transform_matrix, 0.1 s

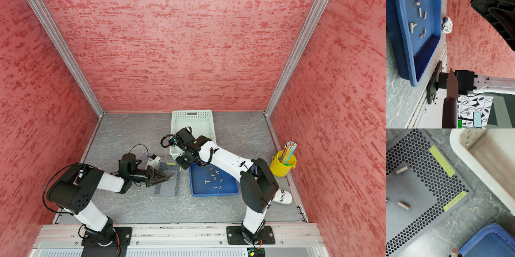R 298 -16 121, 27 27 -92, 75 -66 2, 4. L 218 65 104, -6 -99 -13, 1 -13 99, 10. Camera -133 -58 888, 64 -1 -77, -1 -100 0
right matrix: 0.605 0.750 0.267 0.298 0.699 -0.661 0.274 -0.016 0.382 0.021 -0.924 0.121; gripper: 0.004
left matrix: 0.998 0.015 -0.061 0.218 -0.058 -0.132 -0.990 0.065 -0.023 0.991 -0.130 0.104; gripper: 0.010

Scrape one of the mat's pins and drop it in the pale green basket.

right matrix: 0.570 0.778 0.265 0.335 0.732 -0.627 0.265 -0.026 0.372 0.042 -0.927 0.133; gripper: 0.000
left matrix: 1.000 0.026 -0.006 0.228 -0.002 -0.138 -0.990 0.075 -0.026 0.990 -0.138 0.103; gripper: 0.000
